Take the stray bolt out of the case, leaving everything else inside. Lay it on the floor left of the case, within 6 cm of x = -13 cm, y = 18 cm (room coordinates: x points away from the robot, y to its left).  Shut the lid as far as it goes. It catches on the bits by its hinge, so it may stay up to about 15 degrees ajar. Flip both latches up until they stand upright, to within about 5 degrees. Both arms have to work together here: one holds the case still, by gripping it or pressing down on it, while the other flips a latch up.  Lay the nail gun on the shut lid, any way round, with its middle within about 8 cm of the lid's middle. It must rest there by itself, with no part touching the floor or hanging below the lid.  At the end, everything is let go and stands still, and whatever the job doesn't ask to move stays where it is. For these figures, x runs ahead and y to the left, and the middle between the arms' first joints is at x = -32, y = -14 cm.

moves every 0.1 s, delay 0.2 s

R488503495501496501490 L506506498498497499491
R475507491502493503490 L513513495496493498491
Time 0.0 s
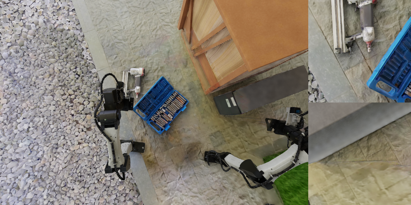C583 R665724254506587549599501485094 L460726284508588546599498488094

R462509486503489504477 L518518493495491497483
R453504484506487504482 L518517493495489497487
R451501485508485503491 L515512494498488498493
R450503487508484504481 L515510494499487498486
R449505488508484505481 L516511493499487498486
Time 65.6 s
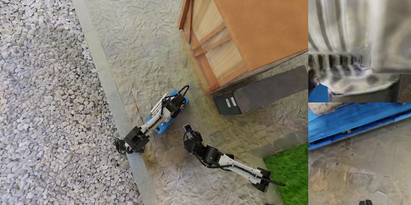C583 R554764236474583550588499548000 L534780270518598496576483437045

L507504502
L506504501
L505503500
L504503500
L503503499
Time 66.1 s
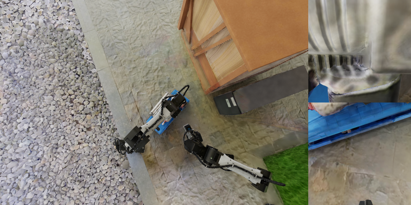C583 R554764236474583550588499548000 L535780271520598497576483437045

L502502498
L501502498
L501502498
L501502498
L501503498
L501505498
L501505498498501500527
L501505498498501500527
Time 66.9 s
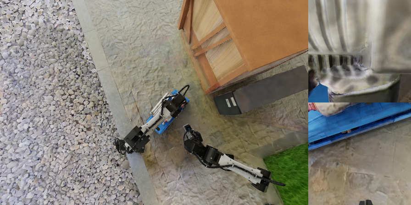C583 R554764236474583550588499548000 L536781271521598498576482437045

L501504498498501500524
L491506498498498505500
L486507499498497507500
L486507499498496507500
L487507499498496507500
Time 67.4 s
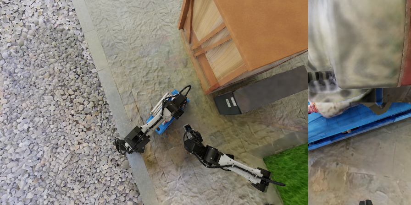C583 R554764236474583550588499548000 L539780271527596498572479434070

L484494499498496506500
L481481500498496506500
L477462498499497505500
L473449495499497504500
L466439487499498504500
L459431479499498503500
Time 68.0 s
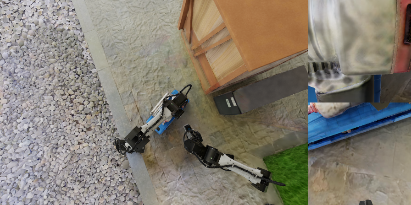C583 R554764236474583550588499548000 L539776271525597497572479434070

L463447479499499503500
L470468483499499504500
L477488487498499505500
L481496492498498505500
L484495495499498504500
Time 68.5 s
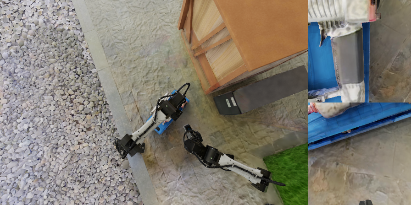C583 R554764236474583550588499548000 L533758268526597498573479434070

L485495495499498503500
L487495497500498503500
L490495498
L493496499
L496498500
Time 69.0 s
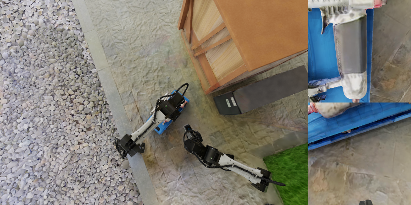C583 R554764236474583550588499548000 L530758267523597495574480435070

L498501501
L499503501
L500502501
L500502501
L500502501
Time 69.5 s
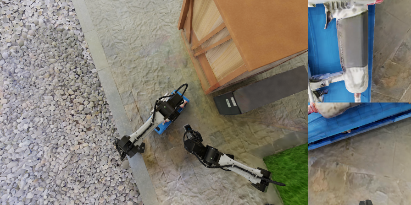C583 R554764236474583550588499548000 L529756266522597497574481435070

L500502501
L501502500
L501502500
L501502500
L501502500
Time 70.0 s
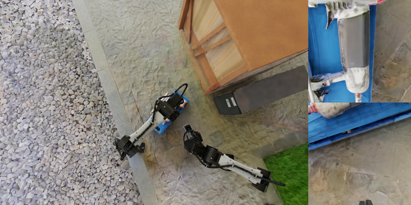C583 R554764236474583550588499548000 L528756266522597497574481436070

L501502500
hold
hold
hold
hold
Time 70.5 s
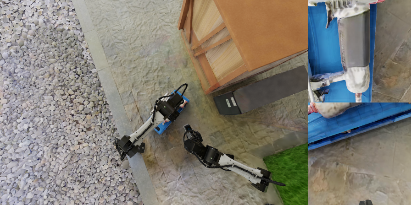C583 R554764236474583550588499548000 L528757266522598497574481436070

hold
hold
hold
hold
hold
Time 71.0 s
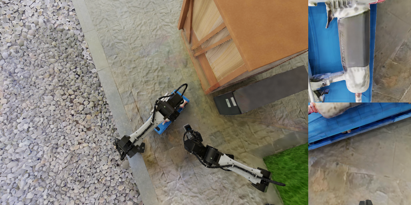C583 R554764236474583550588499548000 L528757266522598497574481436070

done
